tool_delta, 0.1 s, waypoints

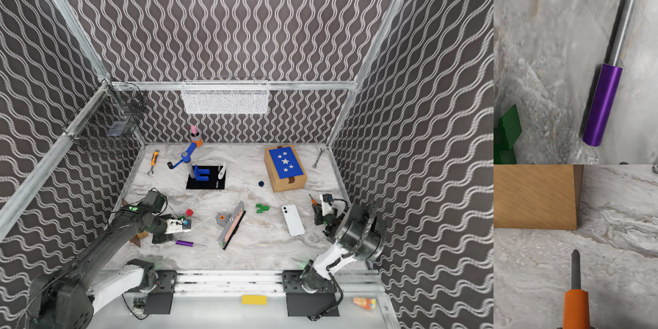R 332 848 416, -26 42 87, 96 5 26, 14. L -286 798 264, 28 96 8, 10 5 -99, 44. Camera 883, 0 79 62, 100 -1 0

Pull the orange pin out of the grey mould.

R514504498499505495493 L506512509492498512501
